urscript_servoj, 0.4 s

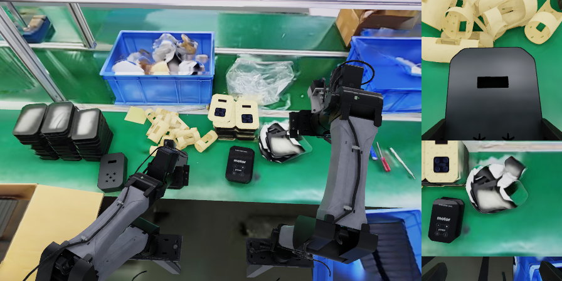R joints -13 78 99 -85 -5 -12, 275 -256 293, 44 0 -90, 0 -100 0, 92. L joints -23 50 27 -30 -11 -16, 238 153 81, 62 -4 -79, -5 -100 1, 89. Camera -137 -2 846, 55 3 -83, 4 -100 -1
servoj([-0.2291, 1.3538, 1.7199, -1.4842, -0.0908, -0.2084]) # right
rq_move(0) # right
servoj([-0.4011, 0.8657, 0.4719, -0.5275, -0.1964, -0.2879]) # left
rq_move(9) # left

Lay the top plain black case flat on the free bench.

servoj([-0.6018, 1.0561, 0.4433, -0.3582, -0.3574, -0.4874]) # left
rq_move(29) # left
